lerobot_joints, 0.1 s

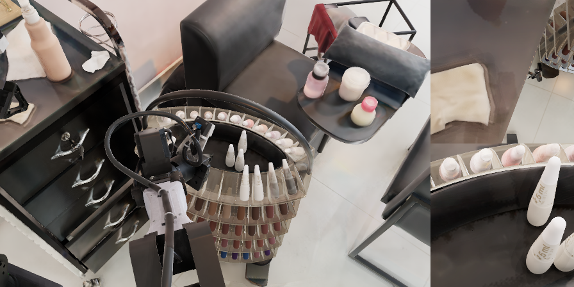R joints 36 100 56 -4 40 35, 405 -68 796, 80 -21 -57, -25 -97 1, 22. L joints 13 78 99 -85 5 11, 278 280 996, 45 1 -89, 2 -100 0, 92. Camera 6 -242 1522, 51 19 -84, 35 -94 0
{"right_j1.pos": 35.9, "right_j2.pos": 100.1, "right_j3.pos": 56.5, "right_j4.pos": -4.2, "right_j5.pos": 40.0, "right_j6.pos": 34.7, "right_grip.pos": 24, "left_j1.pos": 12.9, "left_j2.pos": 78.4, "left_j3.pos": 98.9, "left_j4.pos": -84.5, "left_j5.pos": 5.5, "left_j6.pos": 10.9, "left_grip.pos": 100}

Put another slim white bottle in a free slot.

{"right_j1.pos": 34.0, "right_j2.pos": 94.9, "right_j3.pos": 49.8, "right_j4.pos": 3.1, "right_j5.pos": 40.1, "right_j6.pos": 28.1, "right_grip.pos": 23, "left_j1.pos": 12.9, "left_j2.pos": 78.4, "left_j3.pos": 98.9, "left_j4.pos": -84.5, "left_j5.pos": 5.5, "left_j6.pos": 10.9, "left_grip.pos": 100}
